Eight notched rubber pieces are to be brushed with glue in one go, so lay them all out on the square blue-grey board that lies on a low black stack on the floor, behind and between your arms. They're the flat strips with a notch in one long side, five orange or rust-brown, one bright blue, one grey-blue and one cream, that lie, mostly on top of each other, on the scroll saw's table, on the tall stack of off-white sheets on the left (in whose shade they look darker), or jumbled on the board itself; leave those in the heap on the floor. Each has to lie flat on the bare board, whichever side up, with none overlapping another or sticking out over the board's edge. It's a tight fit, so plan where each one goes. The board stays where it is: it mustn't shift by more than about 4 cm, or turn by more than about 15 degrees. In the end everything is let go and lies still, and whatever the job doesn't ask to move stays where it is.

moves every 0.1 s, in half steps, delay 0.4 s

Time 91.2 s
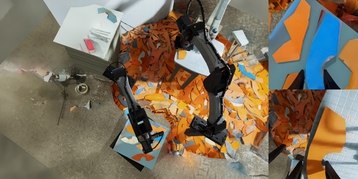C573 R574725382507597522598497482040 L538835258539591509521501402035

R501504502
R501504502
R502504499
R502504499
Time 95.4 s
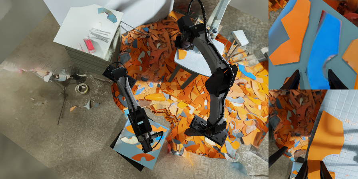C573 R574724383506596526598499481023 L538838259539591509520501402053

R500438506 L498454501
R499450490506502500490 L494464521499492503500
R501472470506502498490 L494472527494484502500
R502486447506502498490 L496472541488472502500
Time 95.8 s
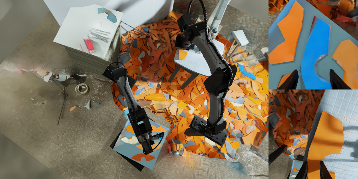C573 R574722382506597524598499481023 L539833255541591506520497402057

R497466444517504501490 L495468552482462504500
R488442449530504503490 L504462558478456503500
R485436452535504504490 L509458556473452502500
R490446455535504504490 L513456553473454500500
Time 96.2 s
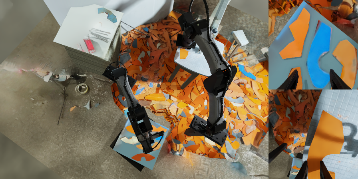C573 R575720379508598519598496481023 L538828259540591508523499403057

R495460458530504503490 L511456553471456501500
R499468458528504502490 L513456553473458502500
R498468461528502502490 L513456555473460502500
R499470458526502502490 L514456552473460502500
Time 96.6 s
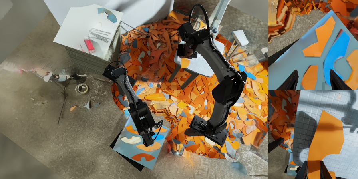C573 R575719365508598520598495482023 L537822272536593511541495409057

R501470456527500504490 L513456555475462502500
R501472456525500505490 L513454555477464501500
R501474456522500503490 L513454555477466501500
R499478458522498503490 L511454555479468500500
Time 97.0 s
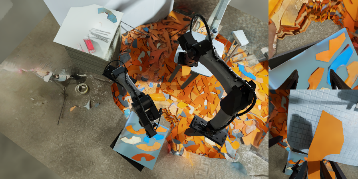C573 R575718354509597524598495482023 L538815284532594510559489420057

R501484458520498504490 L511454555480470502500
R503488455520496504490 L512452557482472502500
R501488456520496504490 L510452558482472502500
R497490457518496505490 L508452558484474501500
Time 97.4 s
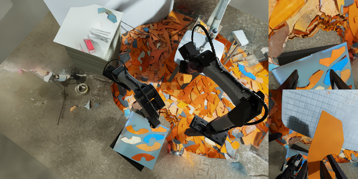C573 R576718343508596527599496485023 L539807296529595508573484434057

R497494457518496505490 L504452560486474502500
R496498455516494505490 L504452560487476504500
R496500455516494505490 L502450560489476504500
R492502456516492505490 L495452564490478507500
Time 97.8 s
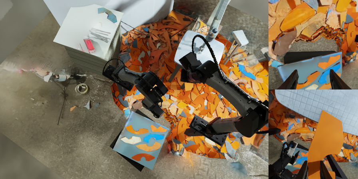C573 R577720332507596528599496489022 L541799308527596506583480448057

R490504457514492506490 L486452567492480509500
R490508457514492506490 L482454569493482511500
R489510457513492506490 L478454568494484513500
R484514457513490506490 L475454567494484514500
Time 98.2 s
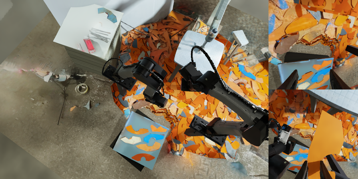C573 R577722322505596528600496495022 L544789318528596504590476463057

R482516457513490506490 L471456566494484514500
R478520457513488506490 L464456564495484516500
R476522457511488507490 L457456564495484518500
R472524459511488509490 L457456562495486518500
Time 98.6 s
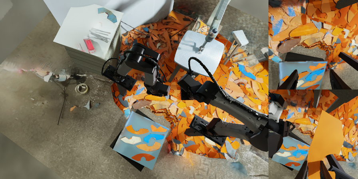C573 R576725312503596528600496503022 L545780330527596504594475477057

R468528460509488510490 L454456561493486519500
R464532459509486510490 L456454558493486519500
R460532460509486510490 L461452556493486517500
R454538460507484510490 L463450554492488515500
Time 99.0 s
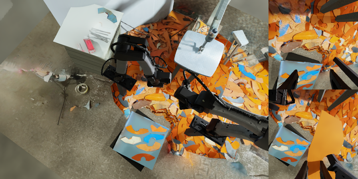C573 R573731301501596526599495513022 L544771342525597505596476489057

R447544460507484510490 L459450555492488515500
R446546461506484511490 L456450552490488516500
R439548461506482511490 L455452550490490516500
R435548462504482511490 L454454548490490514500
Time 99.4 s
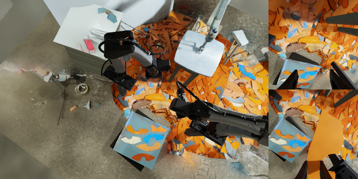C573 R569737292499597525597495525022 L539762354519598506598480502057

R433548460502482512490 L454454546490492514500
R430550459502480514490 L454456546489492512500
R428550458500480515490 L454458546489492512500
R426550459500478515490 L455460544490492509500
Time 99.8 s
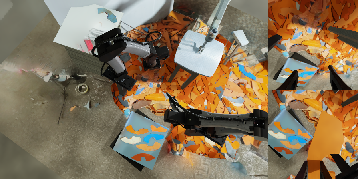C573 R563745284498597524593493537022 L534754365515599506598485513057

R422550460498478513490 L455462544490494509500
R416546460499478515490 L455462544490494507500
R408542460499476517490 L456464546492494507500
R405542459497474518490 L456468546491496505500
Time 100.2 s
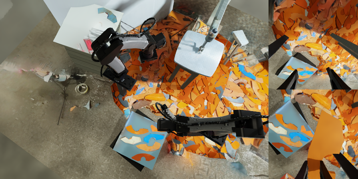C573 R556755276497597522587492549022 L527747375509599504597490523057

R407544458497472518490 L455472544489496506500
R409544460499472515490 L456476546489496506500
R409544458499470515490 L456478546489496506500
R409544458499470515490 L456480547490496503500
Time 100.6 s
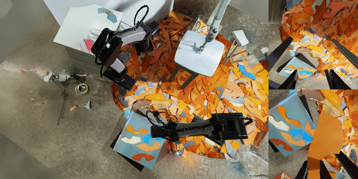C573 R548765270497598520581491558022 L519741384506600503595493531057

R411544459498470513490 L457480549490496503500
R414544460498470513490 L456482552490496501500
R416546460498470513490 L454484554492496501500
R418546459500470513490 L454486552492496501500
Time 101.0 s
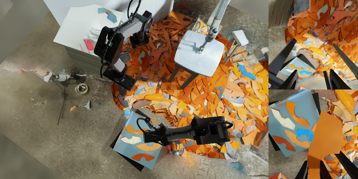C573 R538775264494598517573492568022 L511737393503600501593496537057

R419548457499470511490 L454488554494496500500
R419548457499470511490 L455490556494496500500
R422546458499470511490 L454492559494496500500
R424548459499470511490 L450494562494496500500
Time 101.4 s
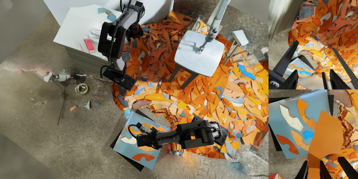C573 R528784259491599515563494578022 L503734403502600499590499543057

R425548457499470511490 L449494564496496499500
R425550457499470511490 L449496564496494499500
R429550455500470513490 L449498564496494501500
R431550455500468513490 L447502565496494501500
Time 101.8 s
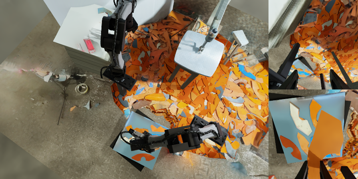C573 R518794253489599513552495585022 L495732413502600498588499548057

R434548456500468513490 L447504565496494501500
R433548454498470513490 L443506566496494501500
R435546454498470513490 L443508566498494501500
R437546453498470513490 L444508568498494501500
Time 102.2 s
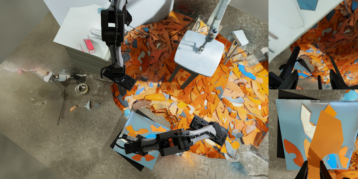C573 R509804247487599510540496592022 L486730424502600498585499553057

R441546452500470513490 L445510566498494501500
R443546453500472513490 L446512568499494503500
R449544453500472513490 L447516565497494503500
R457538457500474513490 L452518559496494501500
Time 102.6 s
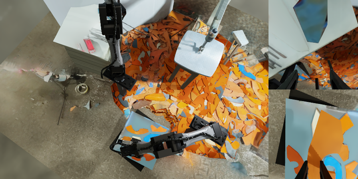C573 R501814242483598508527497596022 L477730435502600499582499557057

R468526464499480511490 L463518543496494501500
R473518469499482511490 L470518531496496499500
R472512471499486511490 L476516524494496500500
R474506477499488511490 L481514519
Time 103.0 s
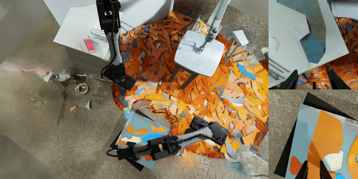C573 R493823236479598504515499599022 L469730448501600502580498561057

R479510481499492509490 L488516510
R485512486501494508490 L493516498494500500500
R483514486501496508490 L496516499
R486514488501496508490 L494516502
